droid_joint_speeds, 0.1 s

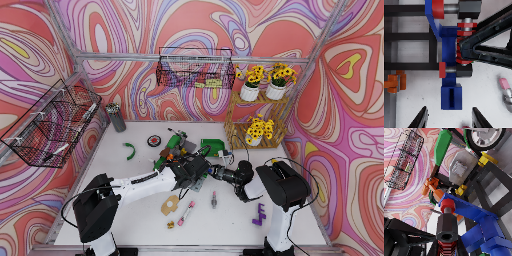R joints 16 114 31 76 -54 57, 337 -66 99, 34 94 -7, 42 -21 -88, 15. L joints -54 101 74 -36 -13 -22, 281 -11 96, 44 -21 -87, -47 -88 -2, 46. Camera -90 15 818, 70 -1 -72, 0 -100 2

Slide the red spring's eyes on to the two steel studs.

[0.05, -0.02, 0.05, -0.10, 0.07, -0.01, 1.00, 0.00, 0.01, 0.00, 0.01, 0.00, 0.00, 0.49]
